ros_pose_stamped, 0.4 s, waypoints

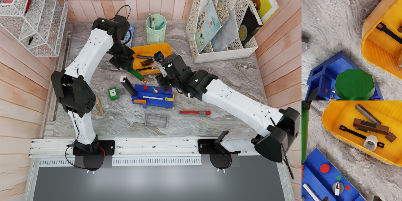R 296 -26 176, 53 37 -76, 60 -80 3, 43. L 359 127 140, -8 -21 -97, 72 -69 9, 24. Camera -18 20 808, 30 1 -95, -1 -100 -1
right_pose: {position: {x: 0.2962, y: -0.0257, z: 0.1757}, orientation: {x: -0.889, y: -0.301, z: -0.330, w: 0.096}}
right_gripper: {position: 0.0434}
left_pose: {position: {x: 0.3586, y: 0.1268, z: 0.1401}, orientation: {x: 0.915, y: 0.387, z: -0.078, w: 0.084}}
left_gripper: {position: 0.0238}

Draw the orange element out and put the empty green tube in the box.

right_pose: {position: {x: 0.2522, y: 0.0248, z: 0.1905}, orientation: {x: -0.831, y: -0.378, z: -0.391, w: 0.119}}
right_gripper: {position: 0.0449}
left_pose: {position: {x: 0.3586, y: 0.1262, z: 0.1396}, orientation: {x: 0.914, y: 0.389, z: -0.077, w: 0.081}}
left_gripper: {position: 0.0126}
